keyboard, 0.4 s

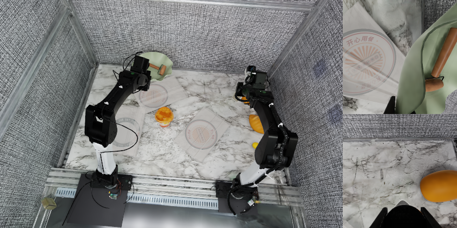R 392 795 604, 7 69 72, 100 0 -10, 39. L -112 808 651, 14 79 60, 18 -61 77, 11. Camera 983, 2 87 48, 100 -2 0

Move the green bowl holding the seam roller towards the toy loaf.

R> x39 L> d100 f14 s10 e9 x11
